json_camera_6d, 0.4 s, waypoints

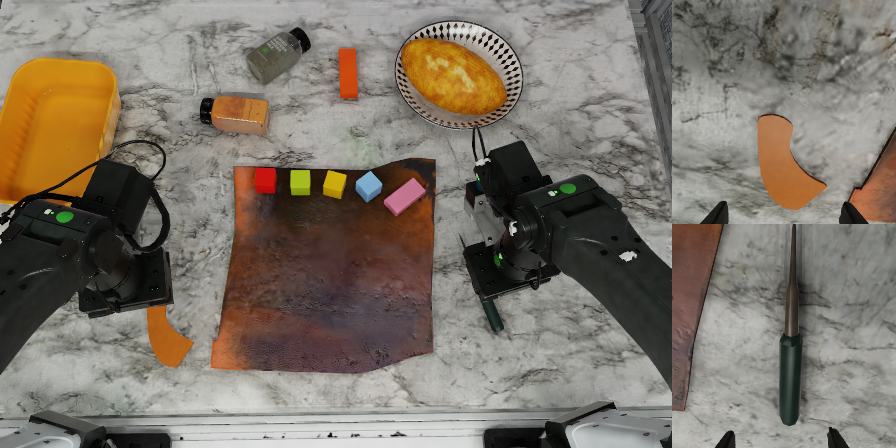R 211 75 812, -3 36 93, 95 -27 13, 44. L -251 94 796, 2 34 94, 98 -17 4, 55. Camera 863, 2 -36 -93
{"right": {"position": [0.211, 0.075, 0.812], "rotation": [-0.301, -0.893, 0.335, 0.953, -0.271, 0.134], "gripper": 0.044}, "left": {"position": [-0.251, 0.094, 0.796], "rotation": [-0.178, -0.924, 0.338, 0.984, -0.174, 0.040], "gripper": 0.055}}

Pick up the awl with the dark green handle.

{"right": {"position": [0.213, 0.079, 0.813], "rotation": [-0.298, -0.887, 0.352, 0.954, -0.272, 0.124], "gripper": 0.044}, "left": {"position": [-0.257, 0.099, 0.798], "rotation": [-0.188, -0.919, 0.347, 0.982, -0.171, 0.077], "gripper": 0.054}}
